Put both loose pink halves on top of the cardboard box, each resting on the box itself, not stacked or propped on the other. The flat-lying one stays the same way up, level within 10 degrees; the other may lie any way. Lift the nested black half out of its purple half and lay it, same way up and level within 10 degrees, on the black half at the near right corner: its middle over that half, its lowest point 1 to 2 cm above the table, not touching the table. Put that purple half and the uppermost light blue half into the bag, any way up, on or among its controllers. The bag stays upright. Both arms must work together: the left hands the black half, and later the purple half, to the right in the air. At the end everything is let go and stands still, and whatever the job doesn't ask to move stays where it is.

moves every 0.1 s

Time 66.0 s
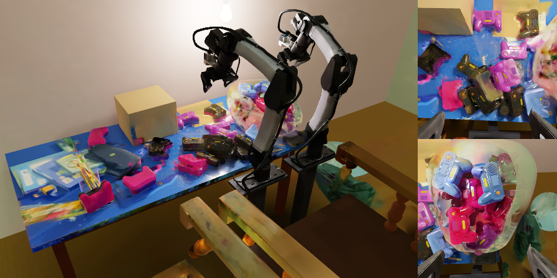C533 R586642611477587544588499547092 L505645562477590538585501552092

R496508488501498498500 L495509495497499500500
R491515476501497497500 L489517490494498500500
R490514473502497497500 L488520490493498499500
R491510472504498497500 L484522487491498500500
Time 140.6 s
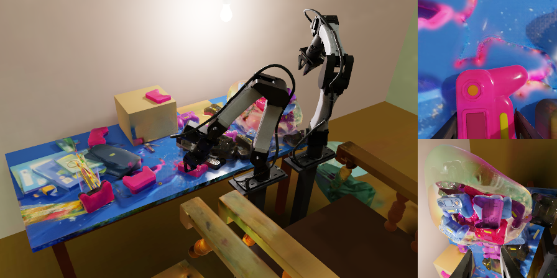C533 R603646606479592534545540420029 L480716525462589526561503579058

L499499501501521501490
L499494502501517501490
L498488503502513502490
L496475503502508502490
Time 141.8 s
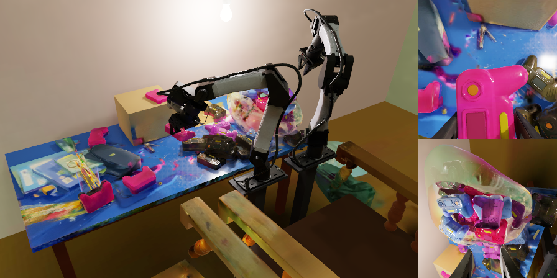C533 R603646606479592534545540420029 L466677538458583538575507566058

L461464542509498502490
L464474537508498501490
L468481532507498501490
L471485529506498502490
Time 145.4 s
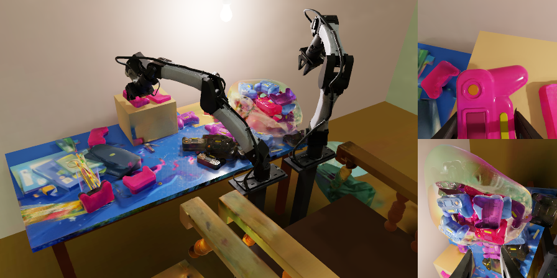C533 R603646606479592534545540420030 L417667588450572549573504568057

L499509501
L500507500
L500505500
L501504499
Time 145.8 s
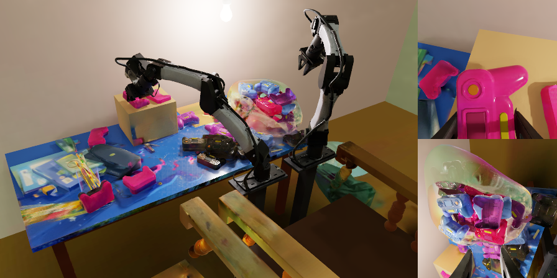C533 R603646606479592534545540420029 L416668589451572549573504568057

L500503500
L501502500
hold
hold
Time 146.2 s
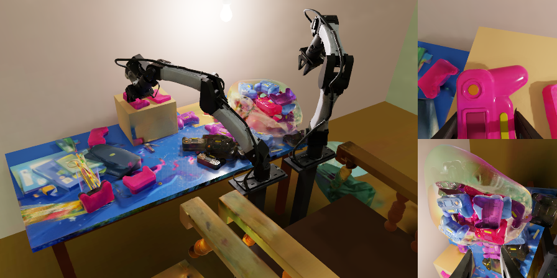C533 R603646606479592534545540420029 L416670589451573549573504568057

hold
hold
hold
L500498500501500501519
L500498500501500501519
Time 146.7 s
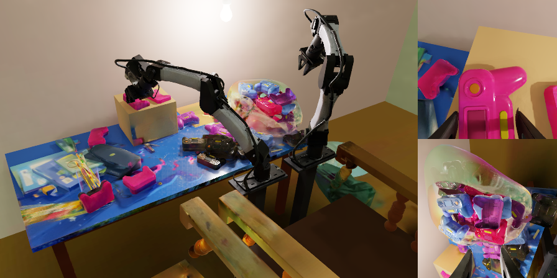C533 R603646606479592534545540420029 L416671589452573549573503568068

L501496499500500500513
L501490499
L500484499
L500482499
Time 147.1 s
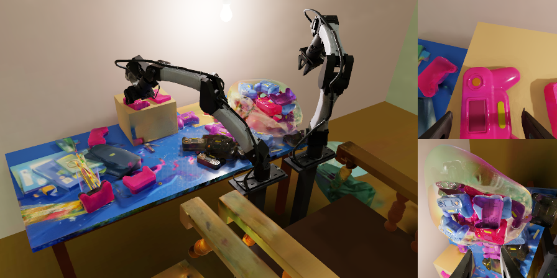C533 R603646606479592534545540420029 L417670588452573548573503568075

L503467496502500505500
L506458493503500506500
L519447484502500504500
L530430476503500505500
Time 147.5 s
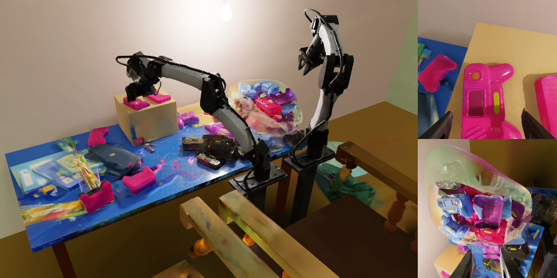C533 R603646606479592534545540420029 L421665587454575547573502568075

L523433480504500508500
L527432478504500508500
L532446473501500503500
L523470478
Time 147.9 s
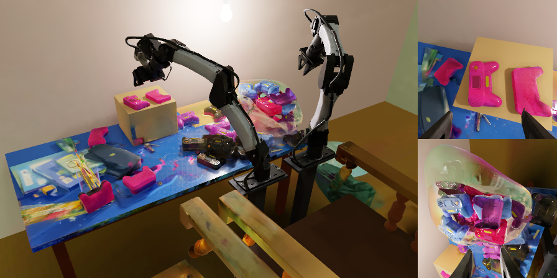C533 R603646606479592534545540420030 L431646581450571549573504568075

L508479486
L500485491501501503500
L500488491501501503500
L499489492501501503500
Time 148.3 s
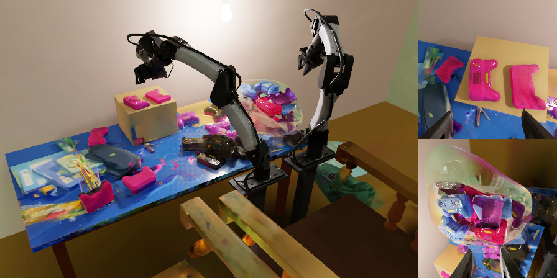C533 R603646606479592534545540420030 L432644580450571549573504568075

L499491492
L500492494
L502492497
L503492499
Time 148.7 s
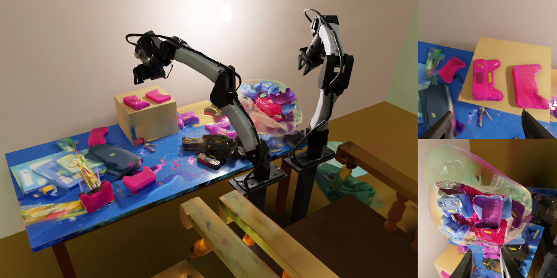C533 R603646606479592534545540420030 L431643578449571550573505568075

L503493499
L501496499
hold
hold
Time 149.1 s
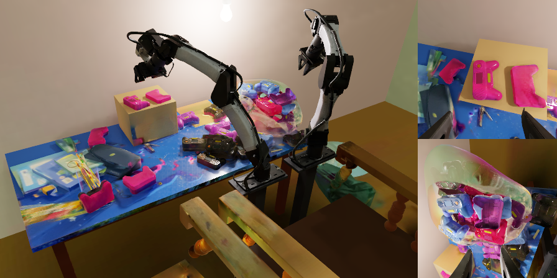C533 R603646606479592534545540420030 L432641578449570550574505567075

L498502500
L499503500
L499503500
L499503500
L499503500
L499503500
L499503500
R505508489499500501500 L499503500
R510516478497500503500 L499503500
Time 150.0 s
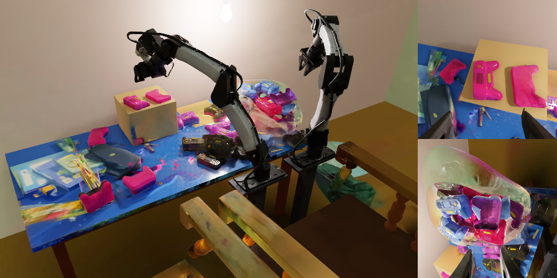C533 R605647605480592533543538418030 L432641578449570550574505568075

R510519473497499504500 L499503500
R509518469500497503500 L499503501
R509520466501496501500 L499503501
R510522465501495500500 L499503501
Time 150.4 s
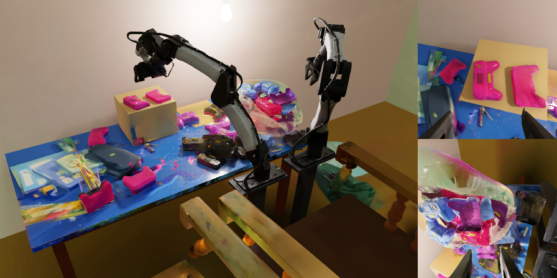C533 R610654595479593531539537416030 L432641578449570550574505568075

R505515475502495500500 L499503501
R505518476500495498500 L500503501
R507523474499496497500 L499503500
R510528469498497496500 L500503500
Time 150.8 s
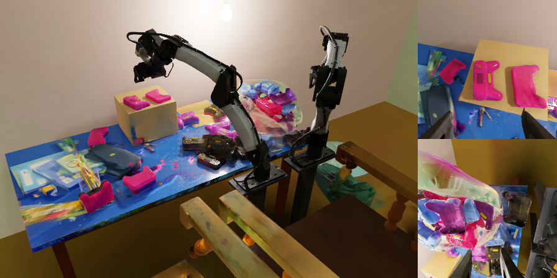C533 R613661586480593530539535415030 L432641578449570550574505568075

R507520477499496496500
R506524480495496497500
R507532480490497499500
R508536478487498500500
